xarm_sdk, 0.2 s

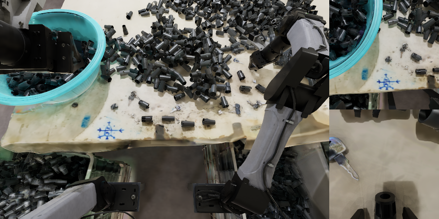R 522 -395 23, 24 0 -97, 41 -91 10, 45. L 271 232 320, 48 -1 -88, 0 -100 2, 92. Camera 52 2 563, 42 1 -91, 1 -100 -1
right.set_servo_cartesian([522.4, -394.8, 22.5, 174.2, -12.8, 25.7])
right.set_gripper_position(413)
left.set_servo_cartesian([270.7, 231.7, 319.5, 178.8, -28.4, 0.8])
left.set_gripper_position(850)

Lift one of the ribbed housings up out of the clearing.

right.set_servo_cartesian([524.1, -394.7, 16.5, 174.3, -13.1, 25.2])
right.set_gripper_position(408)
